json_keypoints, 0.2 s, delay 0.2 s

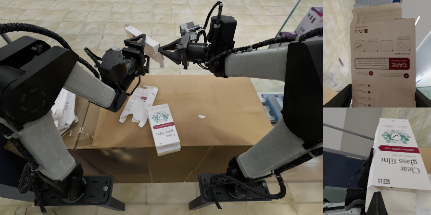R 373 -23 234, 31 94 -13, 23 -20 -95, 0. L 432 37 204, 91 -41 12, -8 10 99, 81. Camera -85 -5 555, 58 -3 -82, -2 -100 2
{"right": {"points": [335.9, -136.1, 248.8, 370.4, -20.9, 243.1, 374.9, -24.9, 224.0]}, "left": {"points": [322.9, 85.8, 190.3, 427.5, 42.1, 254.3, 435.6, 31.5, 154.1]}}

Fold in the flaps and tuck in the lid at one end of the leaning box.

{"right": {"points": [335.9, -136.1, 248.7, 370.4, -20.9, 242.9, 375.0, -24.9, 223.9]}, "left": {"points": [325.0, 89.0, 190.6, 429.0, 45.3, 254.6, 437.7, 34.2, 157.4]}}
